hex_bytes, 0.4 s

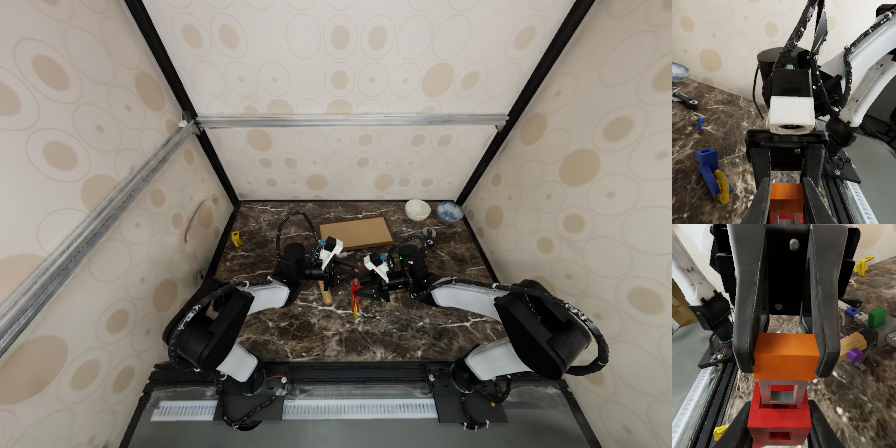R 68 651 279, -97 24 -9, 0 35 94, 34. L 54 595 303, 100 2 -2, -1 -38 -93, 23. Camera 799, 0 77 63, 100 0 0

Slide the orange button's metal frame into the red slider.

800800800800800800FFF7AD80F8218138237FBFFA
